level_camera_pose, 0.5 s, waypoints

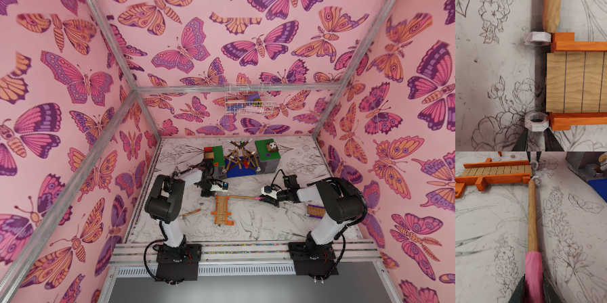R 177 867 376, -86 50 10, 9 -4 100, 16. L -90 870 405, 31 95 -2, -6 -1 -100, 15. Camera 886, -1 77 64, 100 1 0
R544717344414550510509496600016 L478717351531595498494499400015

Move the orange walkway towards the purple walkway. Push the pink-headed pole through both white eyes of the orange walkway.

R544716347414549512510492599000 L480717351534594497492500400015
